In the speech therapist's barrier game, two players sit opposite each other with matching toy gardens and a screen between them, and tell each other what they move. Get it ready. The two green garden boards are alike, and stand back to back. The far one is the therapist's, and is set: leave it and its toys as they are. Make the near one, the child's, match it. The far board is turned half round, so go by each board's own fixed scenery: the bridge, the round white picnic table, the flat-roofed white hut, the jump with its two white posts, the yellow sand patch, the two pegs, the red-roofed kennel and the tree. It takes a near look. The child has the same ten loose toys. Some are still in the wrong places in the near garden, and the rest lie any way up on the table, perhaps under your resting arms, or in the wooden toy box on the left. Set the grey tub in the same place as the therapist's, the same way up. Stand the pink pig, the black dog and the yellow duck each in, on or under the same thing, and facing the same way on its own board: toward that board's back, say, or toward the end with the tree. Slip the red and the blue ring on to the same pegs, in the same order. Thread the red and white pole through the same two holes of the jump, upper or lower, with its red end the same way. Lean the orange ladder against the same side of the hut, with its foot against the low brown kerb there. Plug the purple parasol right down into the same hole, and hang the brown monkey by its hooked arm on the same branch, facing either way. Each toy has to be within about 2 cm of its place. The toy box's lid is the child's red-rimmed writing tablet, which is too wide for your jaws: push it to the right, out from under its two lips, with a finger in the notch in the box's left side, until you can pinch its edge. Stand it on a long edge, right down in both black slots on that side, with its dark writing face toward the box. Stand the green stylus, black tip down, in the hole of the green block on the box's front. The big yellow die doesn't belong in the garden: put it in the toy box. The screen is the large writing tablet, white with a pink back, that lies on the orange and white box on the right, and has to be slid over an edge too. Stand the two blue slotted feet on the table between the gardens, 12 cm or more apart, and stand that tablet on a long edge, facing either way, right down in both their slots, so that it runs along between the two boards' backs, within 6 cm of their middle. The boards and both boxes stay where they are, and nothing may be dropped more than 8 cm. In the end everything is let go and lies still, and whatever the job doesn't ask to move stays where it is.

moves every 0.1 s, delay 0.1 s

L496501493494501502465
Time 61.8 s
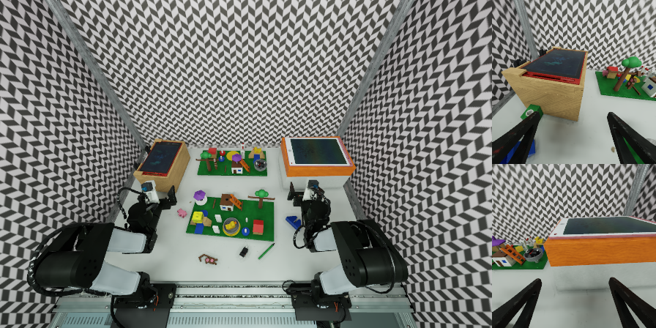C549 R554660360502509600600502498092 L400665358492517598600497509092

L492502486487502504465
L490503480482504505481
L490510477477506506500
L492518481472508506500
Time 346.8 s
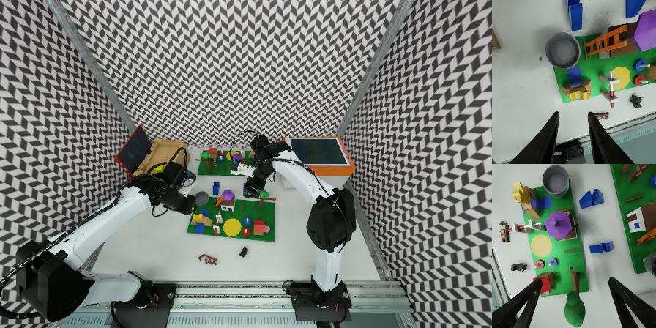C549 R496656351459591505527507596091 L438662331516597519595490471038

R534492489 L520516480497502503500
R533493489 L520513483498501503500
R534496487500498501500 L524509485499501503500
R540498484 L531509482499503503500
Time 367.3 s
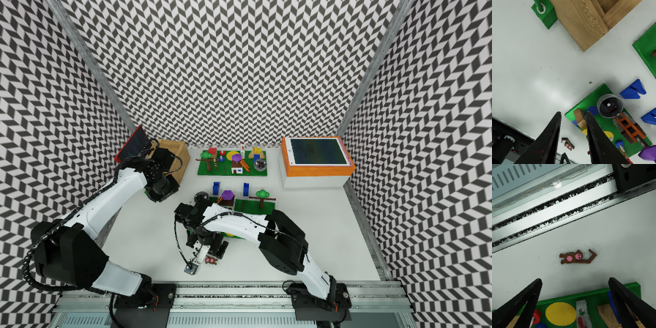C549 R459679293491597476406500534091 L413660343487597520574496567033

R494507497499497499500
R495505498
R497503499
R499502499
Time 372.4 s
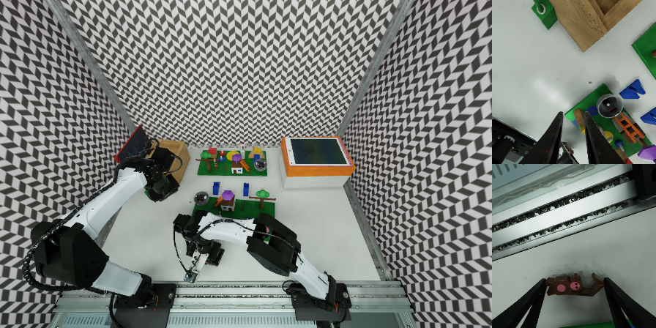C549 R456690288492596472405501530077 L413660343487597520574496567028

R497456516494514524490
R498465516494514526490 L503500499
R496468517494513527490 L505500497500500499500
R495467518494512529490 L511496484500502498500
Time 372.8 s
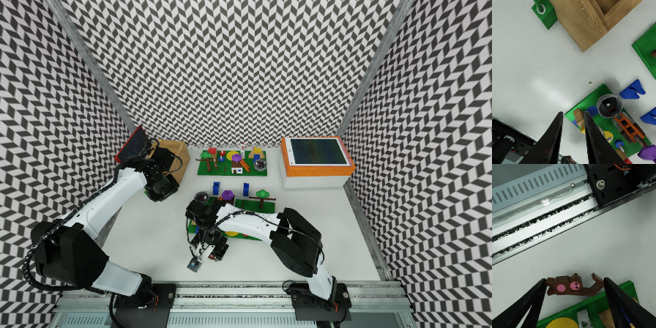C549 R458679292472591468410487543077 L413660343487597520574496567028

R495465518495511530490 L517492472501504498500
R494469515497507524490 L516492471501505498500
R495469513498506522490 L518489467503506497500
R498470512498505521490 L519489466503507498500
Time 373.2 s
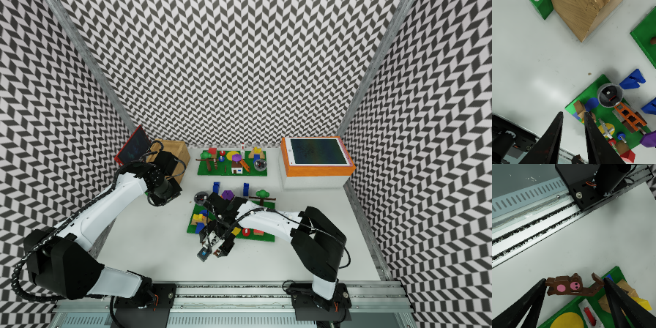C549 R460673296448579467422471555077 L418658338489597521577495564028

R505472511498506521490 L522491462503508498500
R507469513498506522490 L526490462504509497500
R506466513499505523490 L525490463504509497500
R506467512500504523490 L525491466503508497500
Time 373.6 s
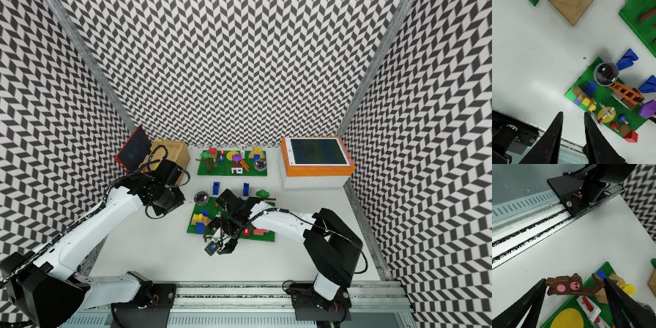C549 R463669298435568467430463561077 L427654328495596527583489555028

R508468512501504522490 L526488470504508496500
R509468510501503522490 L527485474505508496500
R509468510502503522490 L528482476506508495500
R506472509502502518490 L520485483505505496500
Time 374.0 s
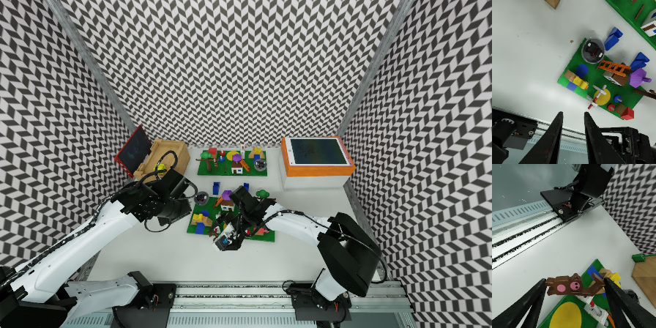C549 R467665301423556470441454566077 L438650319503595531588483544028

R507472508503501518490 L521485486505505496500
R510471508504501519490 L526485486505506495500
R515471507504502521490 L533485483505509495500
R510473506504501517490 L524488488504506496500
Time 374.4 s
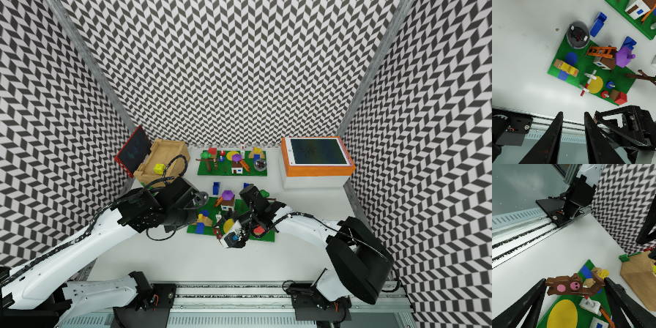C549 R470661302416546471448448568077 L445647314509594532591479536028

R510474506505500517490 L523489489504505495500
R511475506505500517490 L527490488504506494500
R518478505505501517490 L535488484504509493500
R514478504505501515490 L532488488504508493500
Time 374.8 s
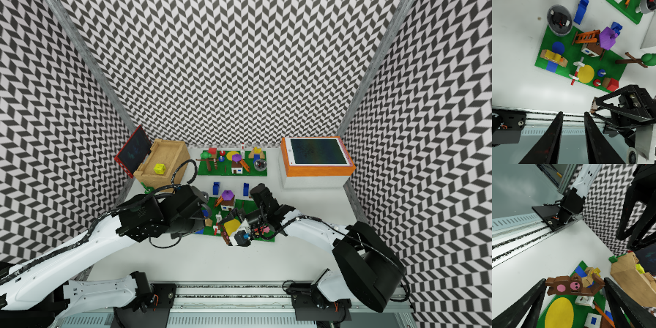C549 R475658304410533473458441569077 L456644308517593533593474525028

R513481503506501513490 L532494489503507493500
R513486503505501512490 L531500488502507494500
R515492503504502510490 L532503486501508495500
R513493504504502509490 L529503488501508495500
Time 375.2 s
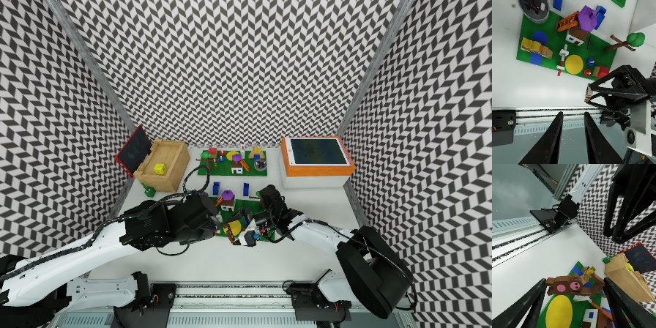C549 R479656304406525475465437569077 L465643302525592532594469516028

R508490503505501508490 L520501493501505495500
R504488503505501506490 L518502497501504495500
R502488503505500505490 L516505499502504496500
R502490503504501504490 L516507500502504497500
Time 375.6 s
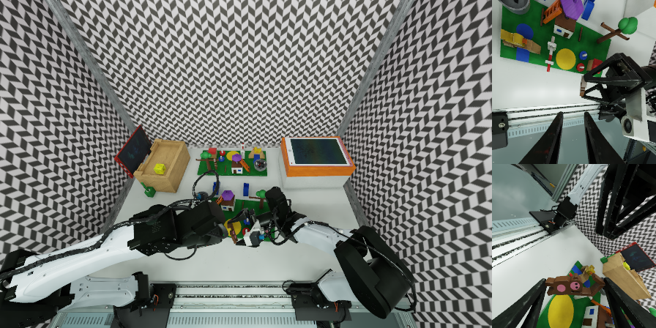C549 R481657304405521475468436569077 L471644300529591531594467510028

R502490503504501503490 L514508499502504498500
R502491504504501503490 L513508500502504498500
R502493503503501502490 L511508500502504498500
R501496502 L511509500502504498500
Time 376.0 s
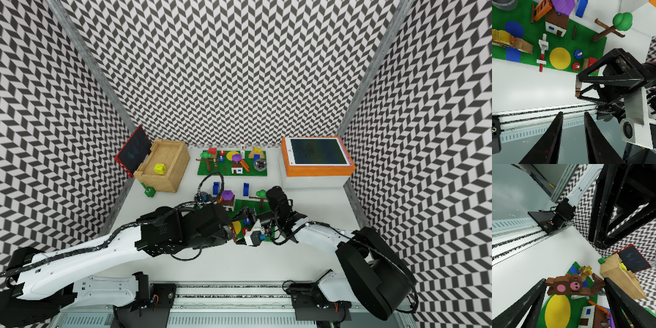C549 R482655305405519476469433568077 L475645300531590531593465508028

L511509500502504499500
L509507499502504499500
L506505499502503499500
L503504500502503499500
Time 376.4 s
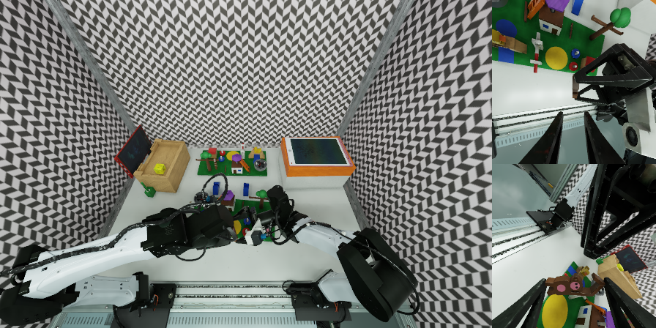C549 R482654305405518476470432567077 L478647300533589531593464506028

L502503500
L501503500
L501503500
hold
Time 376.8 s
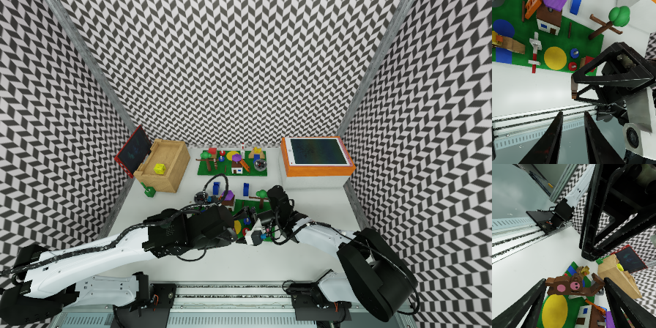C549 R482654305405518476470432567077 L478647300533589531593464505028

hold
L500497500
L500497500
L499497500
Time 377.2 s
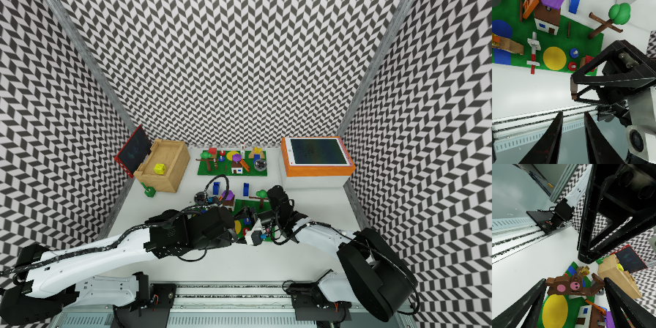C549 R482654305405518476470432567077 L478648300534589531593464503028

L499498500
hold
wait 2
L505508505500499499500
L509514510501498497500
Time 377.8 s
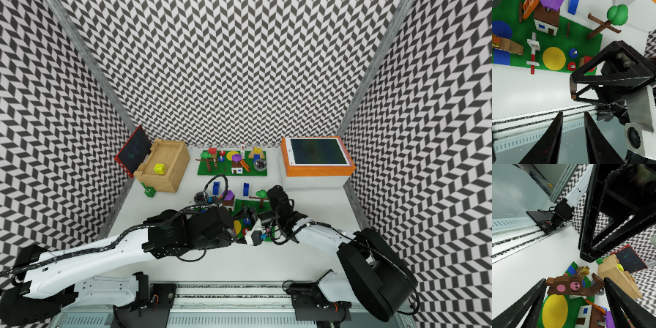C549 R482654305405518476470432567077 L478648300534588532593463503028

L510515510501498497500
L510517510
L510516510500499499500
L508519510
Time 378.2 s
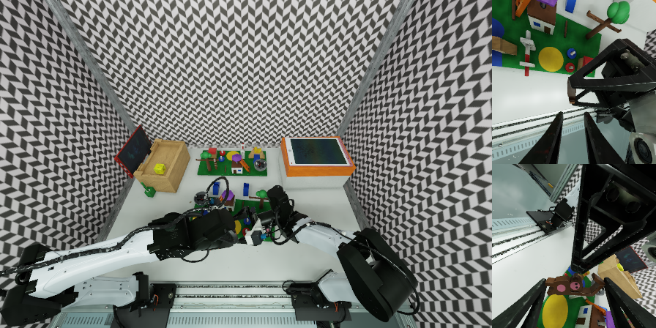C549 R482654305405518476470432567077 L480651301536587532592461503028

L506516509
L505515508
L505513507
L504514507
